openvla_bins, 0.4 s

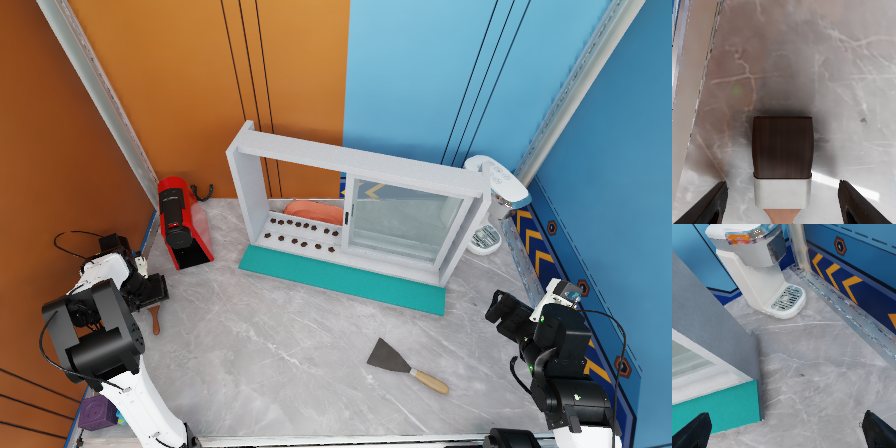R 376 171 732, 20 -34 92, 86 51 0, 95. L -488 209 941, -8 51 86, 92 -28 25, 71. Camera 901, 3 -62 -78

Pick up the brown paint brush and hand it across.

128 128 128 128 128 128 255 128 128 128 128 128 127 85
